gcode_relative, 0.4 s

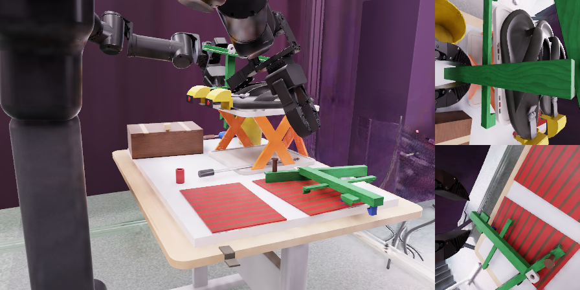R 487 -291 168, 29 -39 -87, 81 58 1, 49. L 534 243 161, 4 -74 -67, -100 -3 -3, 26. Camera 0 -954 336, 37 90 -24, 92 -38 0

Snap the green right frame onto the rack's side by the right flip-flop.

T1 G91 G1 X30.5 Y-4.4 Z-27.4 A-2.6 B-1.1 C-12.6 S50.5
T2 G91 G1 X-3.6 Y-3.7 Z-21.2 A-0.9 B1.0 C1.3 S0.0
